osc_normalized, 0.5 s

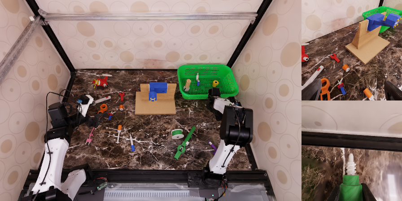R 351 -474 35, 3 -70 -72, -100 -6 1, 27. L 295 246 222, 70 -62 -36, -66 -75 1, 90. Camera -89 -15 912, 53 0 -85, 0 -100 0

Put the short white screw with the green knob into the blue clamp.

[0.008, 0.361, 0.120, 0.135, -0.139, 0.342, 1.00, 0.000, 0.000, 0.000, 0.000, 0.000, 0.000, -0.98]
